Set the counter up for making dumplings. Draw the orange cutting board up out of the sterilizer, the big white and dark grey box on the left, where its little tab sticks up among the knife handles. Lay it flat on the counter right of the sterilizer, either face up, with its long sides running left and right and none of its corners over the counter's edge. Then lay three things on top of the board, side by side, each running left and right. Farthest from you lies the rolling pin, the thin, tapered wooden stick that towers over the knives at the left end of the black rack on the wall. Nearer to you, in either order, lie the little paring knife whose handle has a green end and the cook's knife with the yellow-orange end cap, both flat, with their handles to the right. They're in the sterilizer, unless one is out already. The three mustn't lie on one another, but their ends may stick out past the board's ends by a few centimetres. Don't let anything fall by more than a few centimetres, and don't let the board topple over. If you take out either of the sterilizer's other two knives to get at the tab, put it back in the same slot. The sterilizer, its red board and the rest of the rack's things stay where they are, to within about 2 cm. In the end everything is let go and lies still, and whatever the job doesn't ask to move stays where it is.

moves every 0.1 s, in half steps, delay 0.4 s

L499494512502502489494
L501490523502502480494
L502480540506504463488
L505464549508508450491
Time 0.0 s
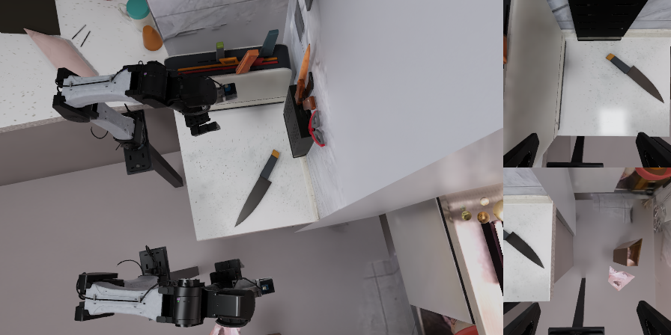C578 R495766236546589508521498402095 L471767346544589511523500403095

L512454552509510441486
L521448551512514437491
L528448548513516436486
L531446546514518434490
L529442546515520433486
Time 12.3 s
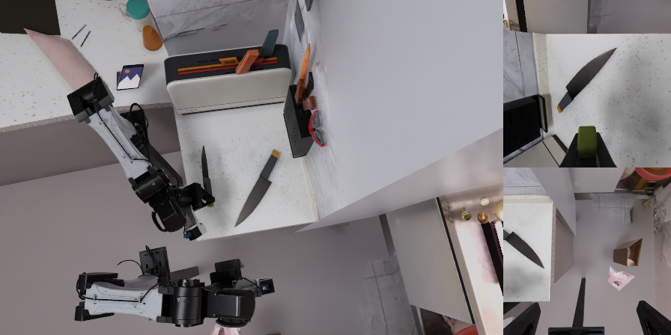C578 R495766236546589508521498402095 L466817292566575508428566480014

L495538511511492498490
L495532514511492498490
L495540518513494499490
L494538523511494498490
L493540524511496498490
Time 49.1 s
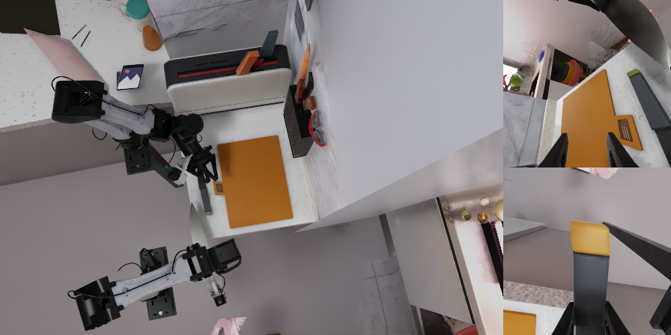C578 R468826243502599489408497460029 L466819310554538425436576492039

L552418570468442522500
L552416572468440519500
L553412575465440515500
L554410581465440512500
L555408586464440509500
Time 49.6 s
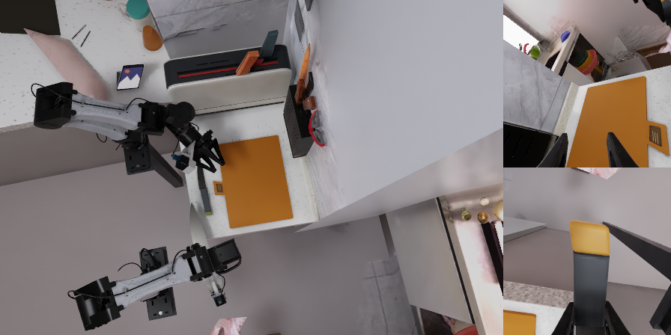C578 R468826243502599489408497460029 L473800318571529436436564457039

L556404587462440506500
L555404589462442503500
L556404592460442502500
L557402597460442499500
L557396600459442496500
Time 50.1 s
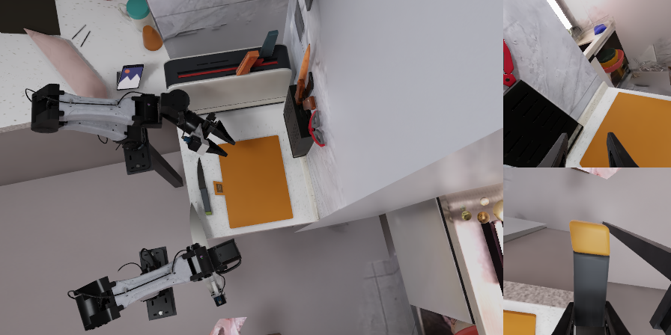C578 R468826243502599489408497460029 L482781327586519453450550429039

L556394602460444492500
L555392603459444489500
L552392604460444487500
L549386605459442486500
L547384605460442484500
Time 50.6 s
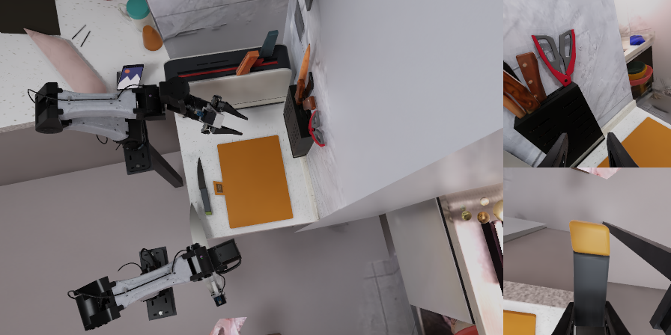C578 R468826243502599489408497460029 L493762338596509472471530409039

L544388608460442484500
L545414597465450491500
L547440586472456495500
L550468571482466502500
L553484561488474504500
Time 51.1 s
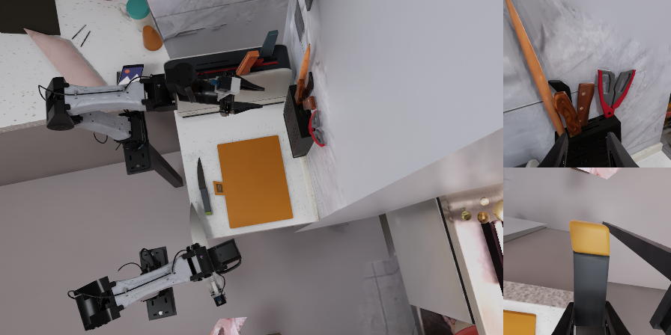C578 R468826243502599489408497460029 L504741350600497495496509401039

L554490552493478503500
L550490547496480502500
L531490543499482502500
L525488541500482500500
L519488540500484500500
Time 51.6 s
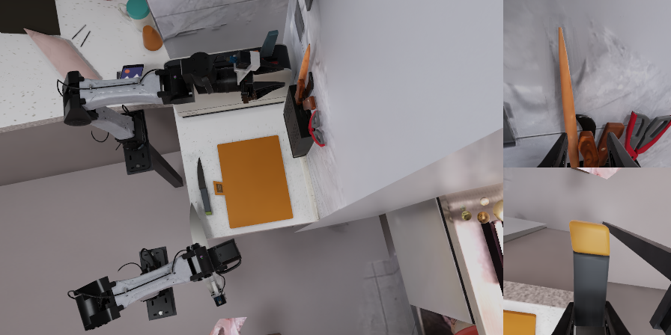C578 R468826243502599489408497461029 L517733357600495507507498400039

L522490539500484500500
L516492537500484500500
L513494538500484500500
L510490538498484499500
L513488538499484497500
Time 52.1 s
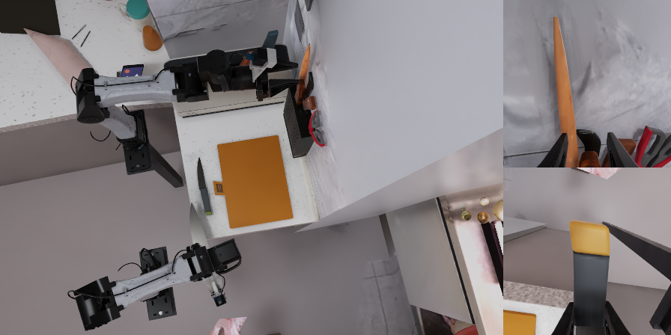C578 R468826243502599489408497460029 L524734359600496508507498400039

L514488539499484497500
L514488539499484497500
L513486538499484497500
L510486538499484497500
L510486538501482496500
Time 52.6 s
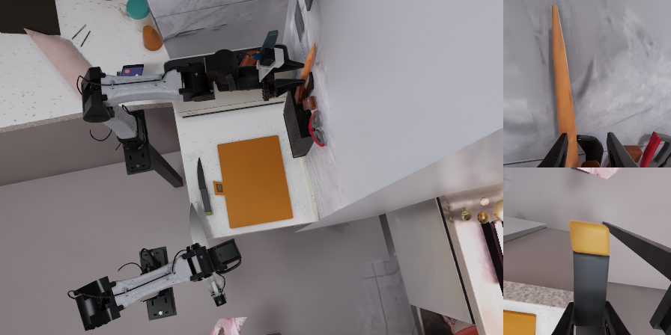C578 R468826243502599489408497460029 L527735359600497508507497400039

L508486537501482496500
L510486538501482496500
L510486538501484496500
L508486537501482496500
L508486537501484496500
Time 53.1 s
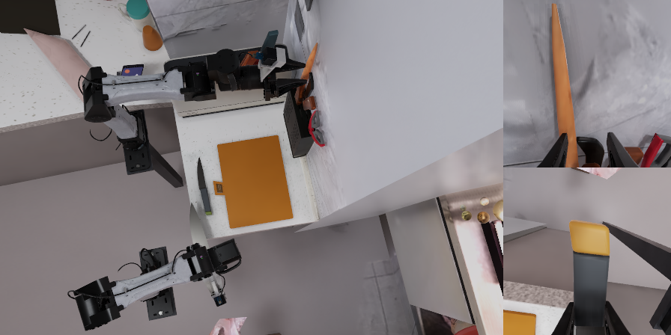C578 R468826243502599489408497461029 L527735359600498508507497400039

L510486538501484496500
R517500524 L495486535501484496500
R534502545500502500490 L480484532501482496500
R553500568 L465484529501484496500
R568496578503506495490 L452484528501484496500
R573494582505510493490 L456482528501484496500
R569496579506510495490 L466476528502484494500
R566498580505510496490 L478482531501484496500
R562498579505508496490 L486492531501484498500
R561498581504508498490 L487494533501484498500
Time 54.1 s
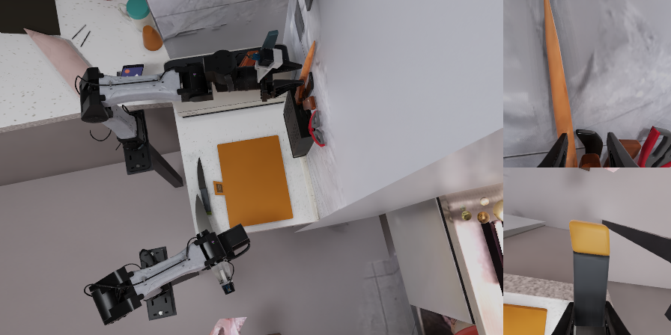C578 R475826254499599488408495460029 L523735359600498508508497400039

R561498581504508498490 L487492533501484498500
R558498579503508499490 L487490530501484498500
R553500575502508501490 L490490522501488498500
R548500575501506503490 L492494512501494498500
R547502573501506503490 L497500505
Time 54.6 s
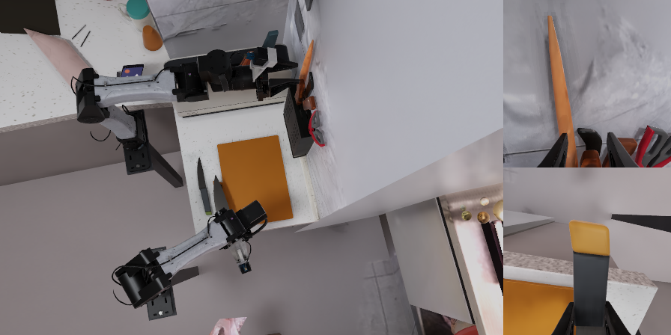C578 R488827269501599490407497463029 L522734360599497510510497401039

R547504573499506504490
R544504569499506504490 L504504498
R528504548499504504490 L502502497
R520512538497504505490
R512518532497504505490
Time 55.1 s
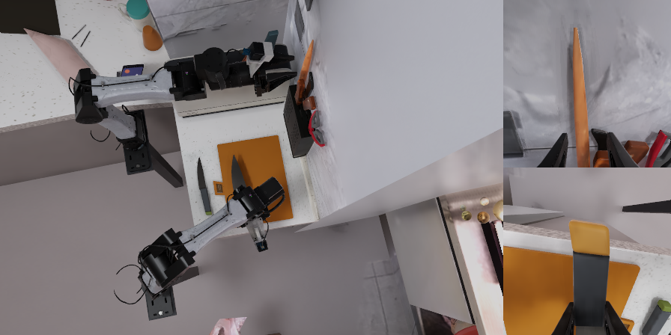C578 R499826284502600492406499466029 L521733363599496515515497401039

R514520532497504505490
R509530523
R503532514
R502532508
R503526509
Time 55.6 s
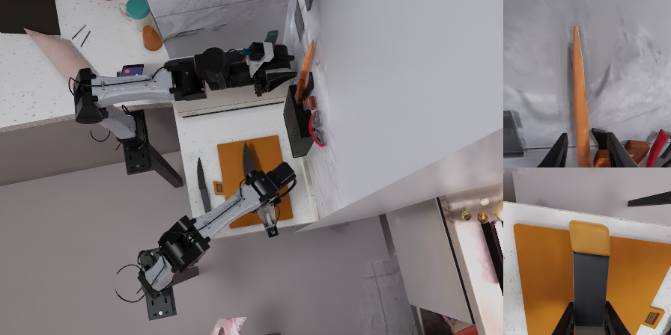C578 R506828293501600492405498468029 L521733363599496515515497401039

R502528508
R500530507
R498536506
R497538505
R497540505
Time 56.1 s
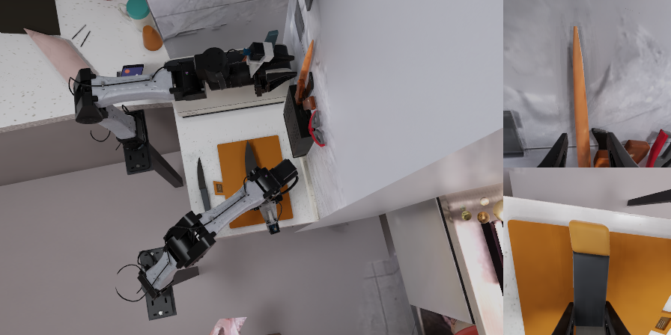C578 R506831294500600491405497468029 L521733363599496515515497401039

R497534505
R497528505
R497522505
R495520504
R495520504
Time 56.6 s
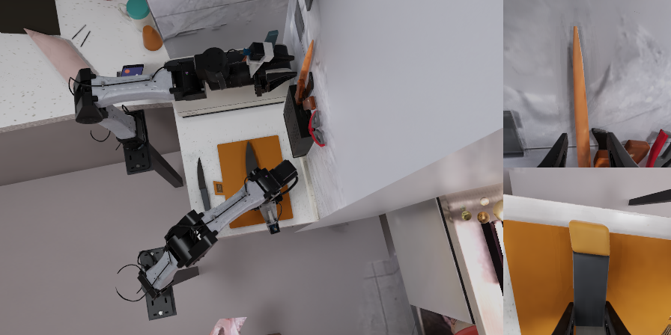C578 R507834294500600491405497469029 L521733363599496515515497401039

R495520504
R495516504
R496510502
hold
hold
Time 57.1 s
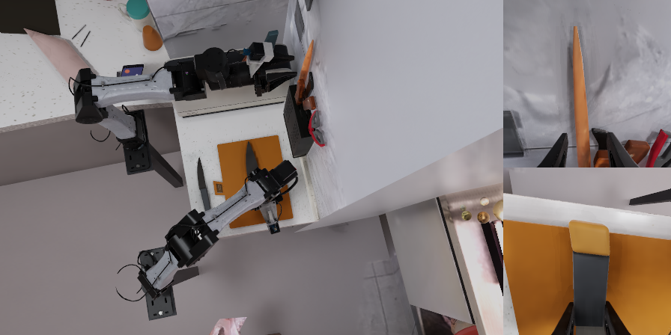C578 R507836294500600491405497469029 L521733363599496515515497401039

hold
R500500500500500500515 L508500506
R500500500500500500515 L515500510
R500500500500500500514 L523502513
L526496515
R500476500 L524484514
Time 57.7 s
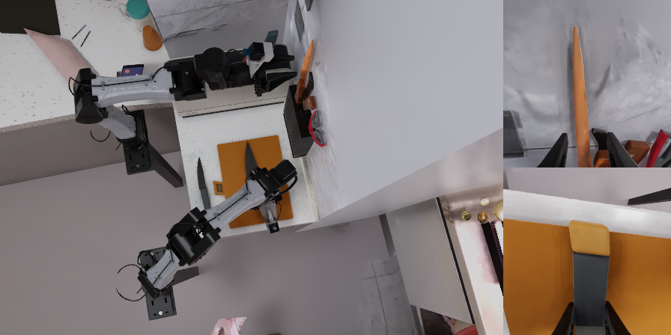C578 R506837295499600491405496469029 L521733363599495515515497401039

R499450502 L524476511
R499426502 L524476511500498493500
R501406506 L525480513
R496424502500464500505 L516482511
R492446497499428504505 L508480510
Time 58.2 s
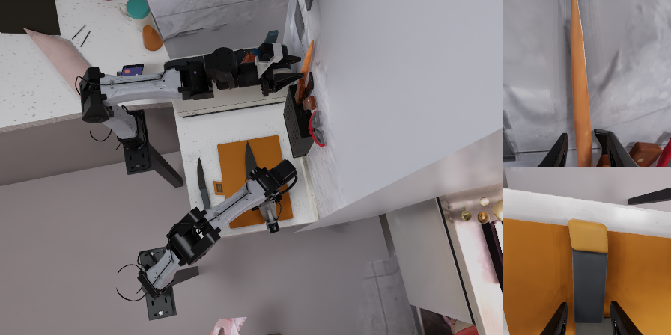C578 R506836295498600490405495469043 L526736364599498515515497401039

R490464493497386508500 L502478508
R496468495498358506500 L499474509
R501468498501342506500 L499476509
R503468502503332507500 L499480509
R503468502503328507500 L501492506
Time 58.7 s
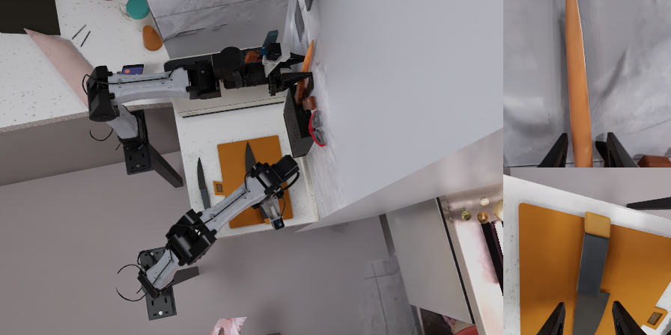C578 R506829296498599490412494453047 L529737365599498515515497401039

R503468502503326507500
R505468503504328505500 L502504501
R505468503504330505500
R495470504503368502500
R483470503506406499500
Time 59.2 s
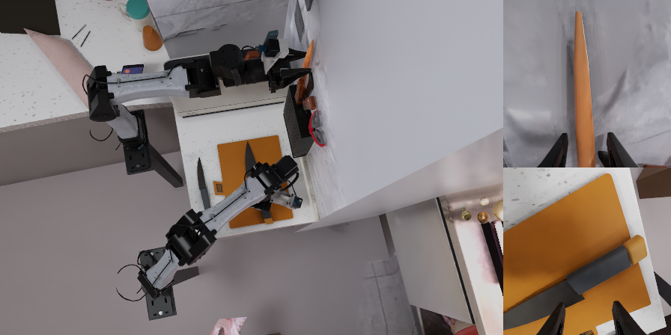C578 R506829297500599489494489401047 L529733366599495515515497401039

R467472502505432496500
R461472504508442496500
R457474507509442494500
R454476510511442495500
R450480509511442495500
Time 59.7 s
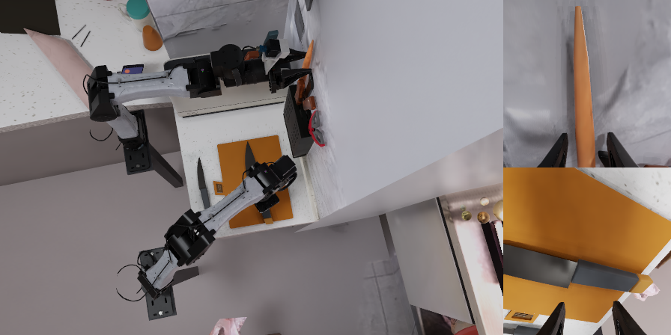C578 R502829298500600490563492423047 L529734366599495515515497401039

R450480512512442494500
R449480511513440495500
R450480512513440495500
R450482512512442496500
R448484512512442496500
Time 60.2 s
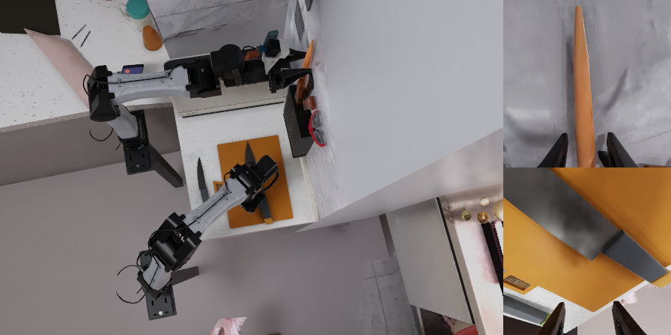C578 R489829297501600491585495448047 L529734366599495515515497401039

R445486513513442499500
R443486512513442499500
R448484512513444499500
R455486513513450499500
R462486513512458501500
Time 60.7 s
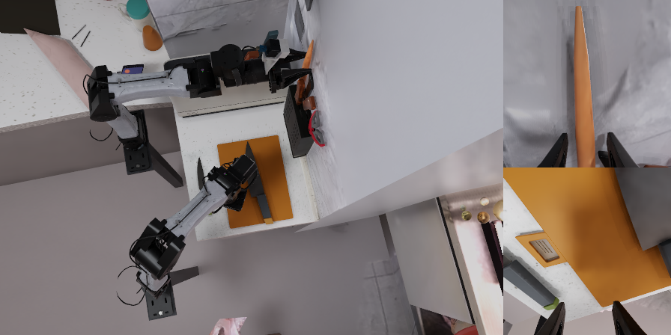C578 R476829297502600494598496480047 L529734366599495515515497401039

R479486512510472500500
R482486512510476500500
R483486510510478500500
R479486510510478500500
R479484510510478500500
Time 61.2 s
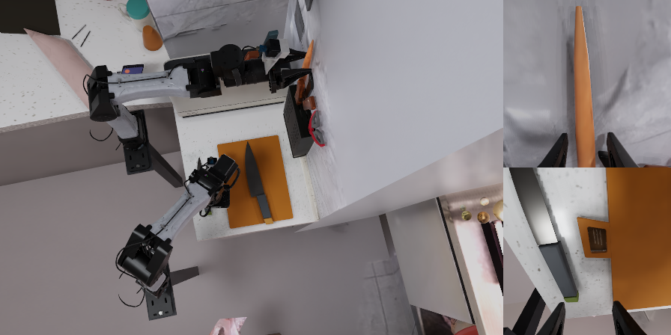C578 R466829297502600496600498508047 L529734366599495515515497401039

R479486510510480500500
R480486508510480500500
R483486507509482501500
R489486509509488501500
R495486511509492501500
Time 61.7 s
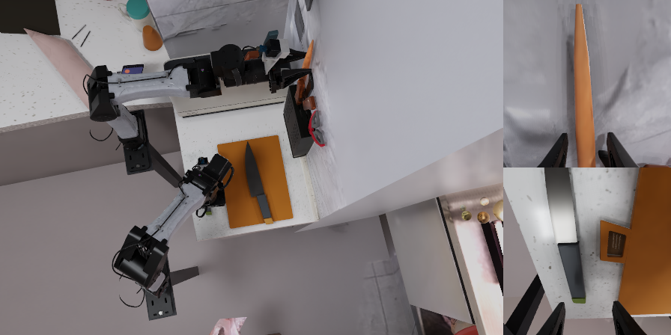C578 R463830297502600497598498518047 L529734366599496515515497401039

R496486509510494500500
R497486508510494500500
R497486508507494500500
R497484508507496500500
R499486509507496500500
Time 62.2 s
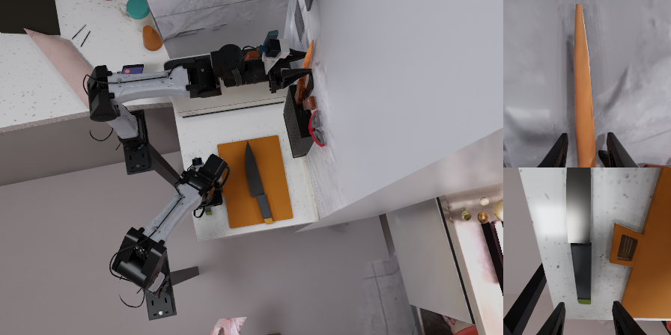C578 R461830297502600498597499523047 L529734366599496515515497401039

R498490506
R499494504
hold
hold
hold
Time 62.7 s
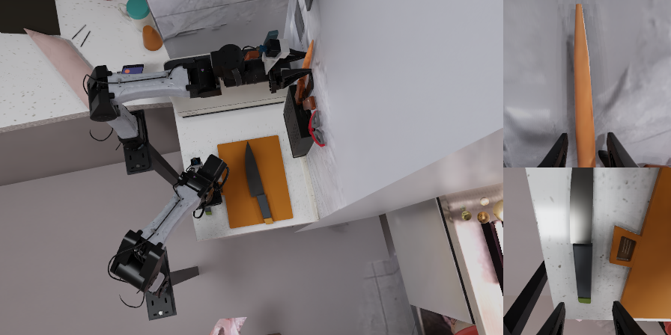C578 R460828298502600500597498525047 L529734366599496515515497401039

R496520502500502500496
R493536503
R490540500
R491544499
R497542501
R498544499497506501500
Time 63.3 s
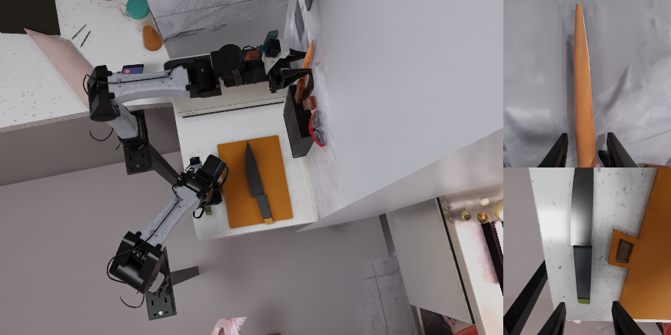C578 R460829298502600503596497527044 L529734366599496515515497401039

R499536497496506502500
R498534496494506501500
R498532496494506501500
R497536493493504503500
R497538491493504503500
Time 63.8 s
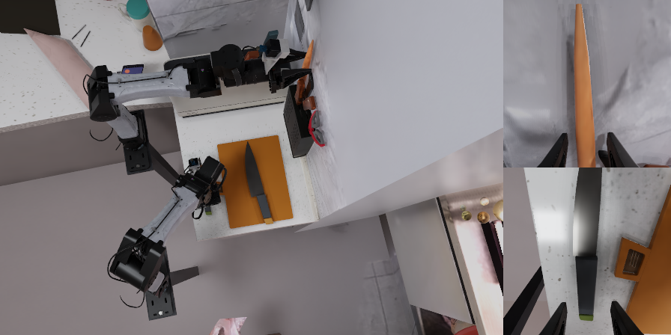C578 R459833299502600504596497527044 L529734366599496515515497401039

R498536492493504503500
R498530492494504501500
R498524492494504501500
R497520491494504501500
R497518491493504503500
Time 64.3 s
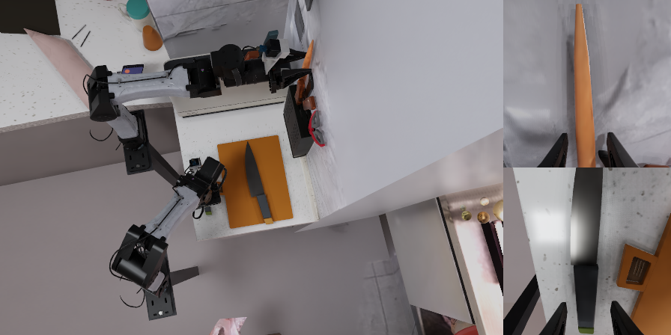C578 R459837299503600504596496527044 L529734366599496515515497401039

R498518489493504503500
R497516491493504503500
R498510492
R501504496
hold
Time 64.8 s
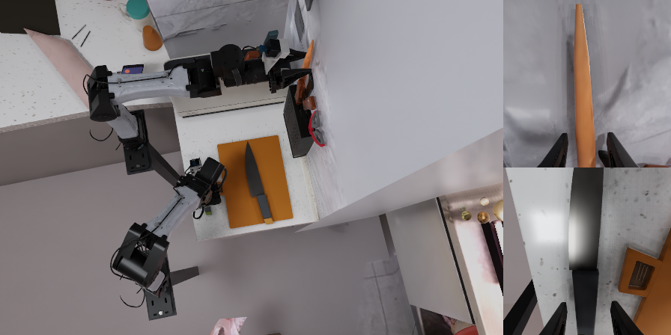C578 R459839299502600503596497526044 L529734366599496515515497401039

hold
R501500498500500500460 L500500500500500500470
R501500498500500500460 L500500500500500500470
R501500498500500500478 L500500500500500500484
R501500498500500500480 L500500500500500500494
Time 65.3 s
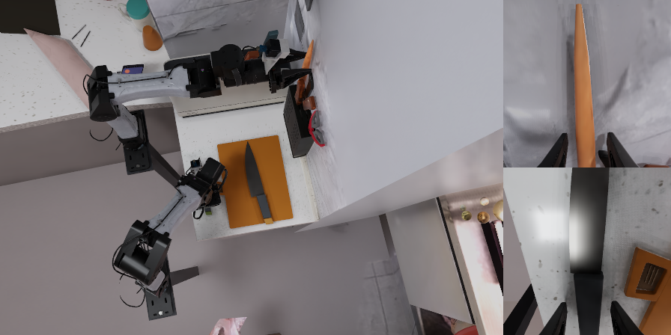C578 R459840299502600502597498525044 L529734366599496515515497401039

R501500498500500500480 L500500500500500500494
R501500498500500500480 L500500500500500500494
hold
hold
hold
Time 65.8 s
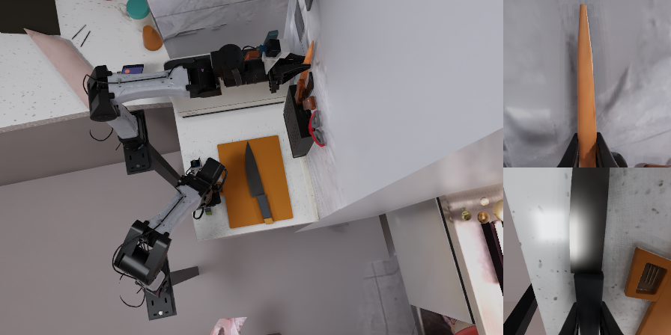C578 R459840299502600502597498525021 L529734366599496515515497401016

hold
R498474499 L498484499
R498448499 L496470499
R512428501 L494456498
R530410506 L494456498
R557424515505496496490 L496456499
R574448512505496496490 L500458500
R579470508501492498490 L503452502500500507490
R581486510498492499490 L511456502499500509490
R581492512497490501490 L514462505498500511504
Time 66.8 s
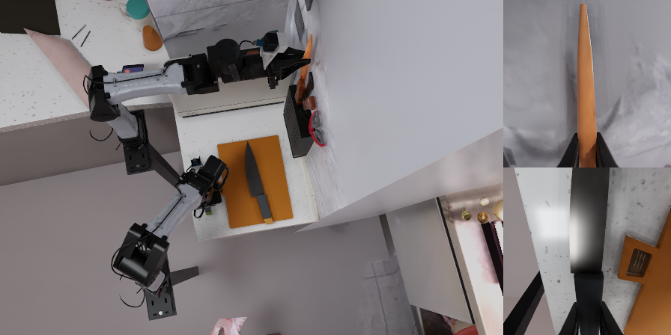C578 R461833299501600500597499524021 L528725365599493515515497401016

R580488514500490500490 L514472505498500513500
R558484511501490498490 L515496506498500513500
R548496509501490498490 L517520504498500513500
R537506506501492498490 L517538504498500513500
R532506510501492498490 L519540504498500513500
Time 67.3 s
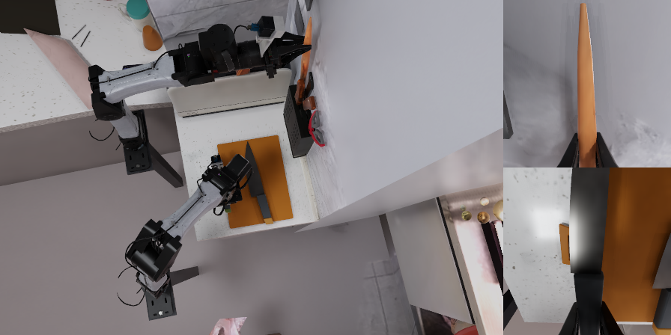C578 R478830300501600501597499524021 L526706365598490515515497401016

R525512510503494499490 L518532502499502509500
R523510513505496496490 L518526502500502507490
R520512516506496495490 L513520502499500504504
R516508516505498496490 L507512500
R512510511 L503504499
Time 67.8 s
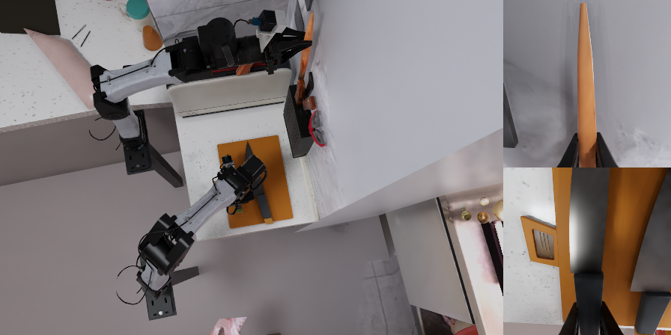C578 R483833300499600499596501527021 L526706366599494516516497401016

R508514506
R507516505 L501502498500500500490
R507518505
R507518505 L501502498500500500504
R508512506
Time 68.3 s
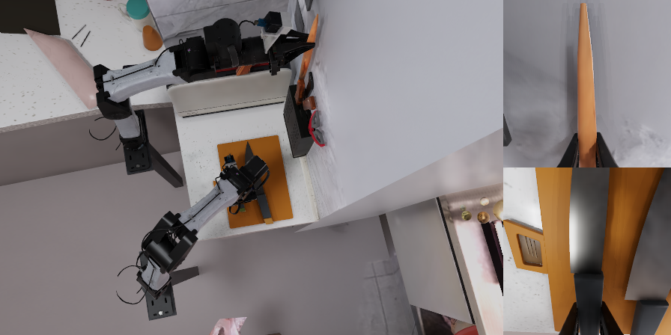C578 R485835301501600500596499527021 L528708366599496516516497401016

R507506505
R507502505
R505502503
R505502503
R503502502
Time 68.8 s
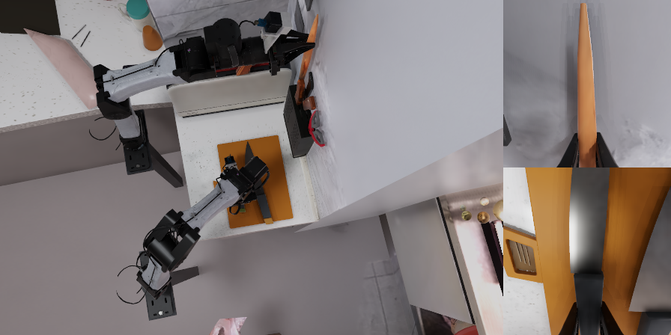C578 R485838301501600501596499527021 L528709366599496516516497401016

R503500502
hold
hold
L500496500500500500490
R502500501500500500516 L473496493
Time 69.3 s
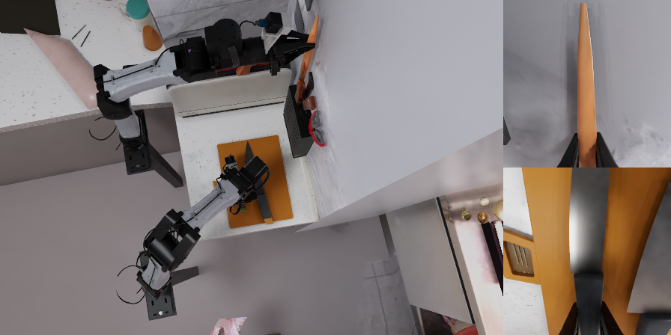C578 R485838302501600501596499528021 L528709366599496516516497401016

R502500501500500500516 L445492489
R502500501500500500515 L423496474502502501490
R502496501 L405482461504504498490
R503466502 L415486444510508500490
R503440502 L434504433513512506490
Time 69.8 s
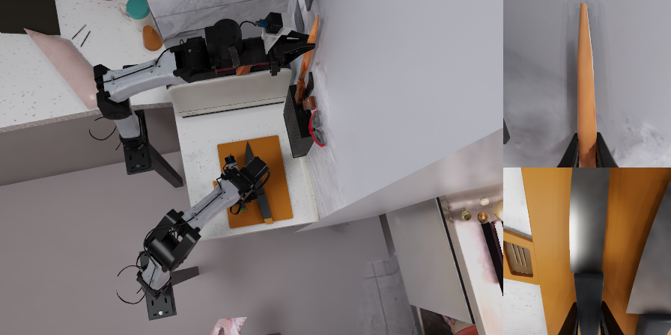C578 R485839301501600501596499528035 L528712366599499516516497401016

R502416489504502498500 L458530430515512513490
R499404473504506498500 L473552433518512520490
R495412443504510498500 L480566438520512524490
R497424430505514496500 L478564441522514525490
R495442419505516496500 L479564446526516525490
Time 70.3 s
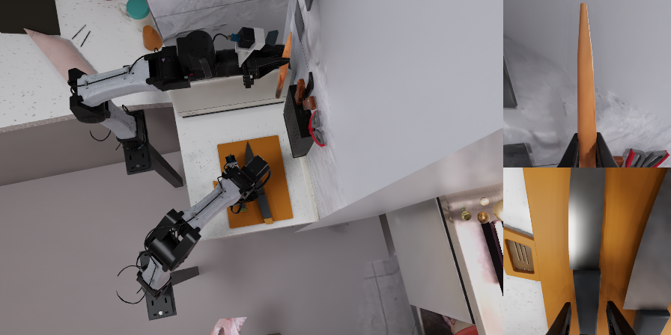C578 R487835302501600501596499528036 L514711355600499509509501400016

R488458412504516498500 L481564450526518525490
R489464414504514501500 L485568451528520527490
R491464418506514499500 L488574450528522529490
R491462421507514497500 L490576447530526530490
R487464423508514498500 L494582445529526532490
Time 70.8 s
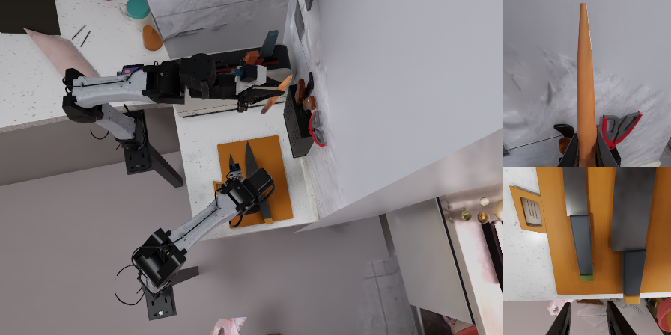C578 R488823289504600503598496517036 L513725343599514499497513401016

R486464422508514498500 L497592444529528535490
R487466423508514498500 L500598444528528537490
R485468424508512498500 L499596446529528535490
R485468427508512498500 L496590446528528534490
R485468427508512498500 L494584445529528532490
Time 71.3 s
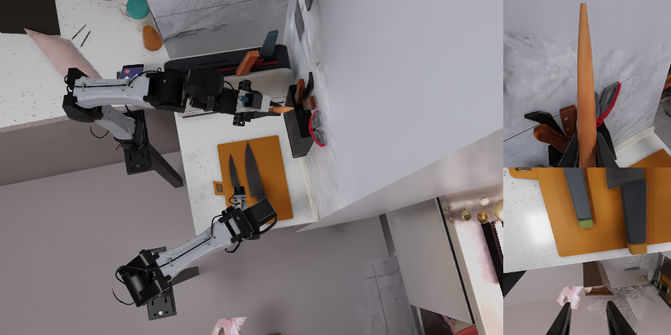C578 R490817272506600505600494504036 L512738334595530489481527406016

R485468427508512498500 L493580447527528531490
R484470428507510500500 L495574448527528531490
R481472429507510500500 L494568449527528528490
R483470430508510498500 L494566449527528528490
R486466432509510497500 L491570450527528531490
